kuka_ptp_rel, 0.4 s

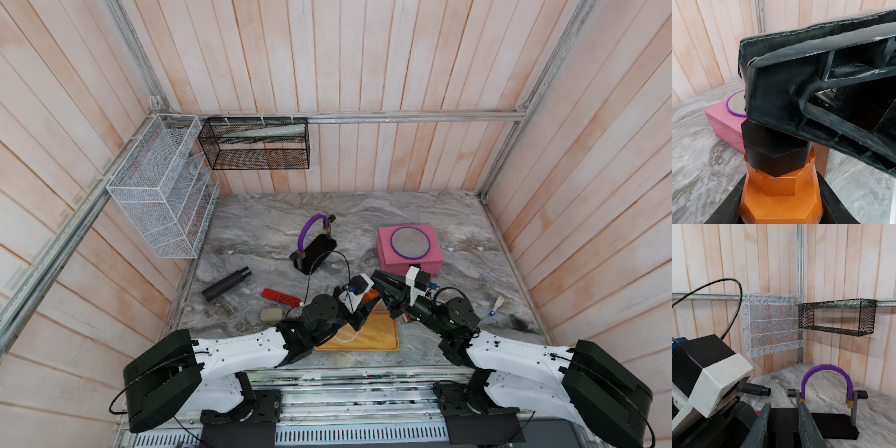R joints 45 63 14 65 -10 3, 220 -44 279, 55 79 25, 82 -57 -2, 19. L joints -61 74 30 32 -7 -1, 216 -36 204, 58 -79 -20, -80 -60 0, 42. Camera -115 59 895, 63 -1 -78, -3 -100 -1

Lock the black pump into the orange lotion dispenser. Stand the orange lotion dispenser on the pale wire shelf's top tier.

R: PTP_REL {A1 0.20, A2 0.10, A3 0.05, A4 0.03, A5 0.13, A6 -0.08}
R: GRIP(0.0)
L: PTP_REL {A1 -9.59, A2 5.56, A3 5.62, A4 -3.71, A5 -25.13, A6 -6.38}
L: GRIP(0.0)
